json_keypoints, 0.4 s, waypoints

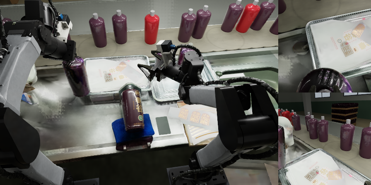R 396 -100 234, 67 74 -1, 74 -67 -1, 92. L 419 181 269, 59 -18 -79, -27 -96 1, 21. Camera -113 4 711, 59 -8 -80, -13 -99 1
{"right": {"points": [314.9, -188.6, 235.0, 354.2, -62.0, 234.1, 437.3, -137.8, 233.0]}, "left": {"points": [348.0, 202.2, 363.3, 413.1, 161.3, 268.9, 424.3, 201.1, 268.4]}}

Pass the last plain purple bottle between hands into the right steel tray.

{"right": {"points": [314.8, -188.5, 235.0, 354.0, -61.7, 234.1, 437.5, -138.2, 233.0]}, "left": {"points": [377.0, 149.5, 388.5, 443.8, 98.6, 302.2, 453.9, 115.8, 302.2]}}
